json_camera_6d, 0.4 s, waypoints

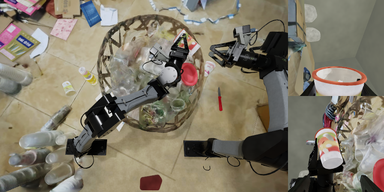R 270 -175 537, -85 -38 36, 39 1 92, 74. L 153 -228 557, 26 -97 -1, -9 -2 -100, 59. Camera 964, -1 -25 -97
{"right": {"position": [0.270, -0.175, 0.537], "rotation": [0.355, -0.925, -0.136, 0.387, 0.013, 0.922], "gripper": 0.074}, "left": {"position": [0.153, -0.228, 0.557], "rotation": [-0.963, -0.257, 0.088, -0.087, -0.015, -0.996], "gripper": 0.059}}

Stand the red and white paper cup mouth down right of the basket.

{"right": {"position": [0.263, -0.173, 0.541], "rotation": [0.350, -0.934, -0.078, 0.341, 0.049, 0.939], "gripper": 0.074}, "left": {"position": [0.165, -0.216, 0.588], "rotation": [-0.944, -0.085, 0.319, -0.317, -0.041, -0.948], "gripper": 0.057}}
